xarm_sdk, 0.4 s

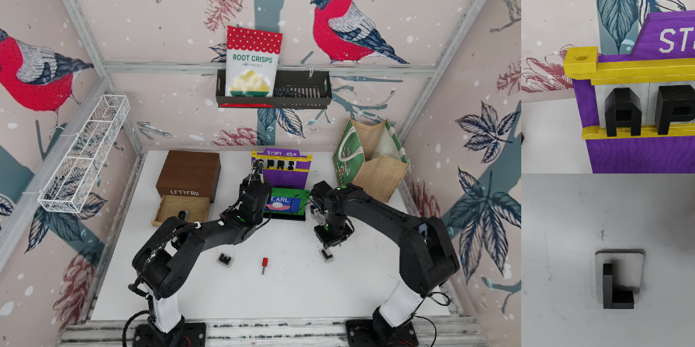R 245 -182 83, -13 -5 -99, 37 -93 0, 22. L 444 56 191, 97 -7 -24, -8 -100 -6, 42. Camera -128 72 919, 63 -3 -78, -2 -100 2
right.set_servo_cartesian([245.5, -182.1, 82.7, -179.9, 7.8, 21.9])
right.set_gripper_position(199)
left.set_servo_cartesian([444.1, 55.9, 190.7, -166.8, -76.0, -17.5])
left.set_gripper_position(382)

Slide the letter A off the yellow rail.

right.set_servo_cartesian([245.7, -182.1, 82.8, -179.9, 7.7, 21.9])
right.set_gripper_position(209)
left.set_servo_cartesian([464.7, 51.3, 200.8, -173.8, -81.2, -11.3])
left.set_gripper_position(384)
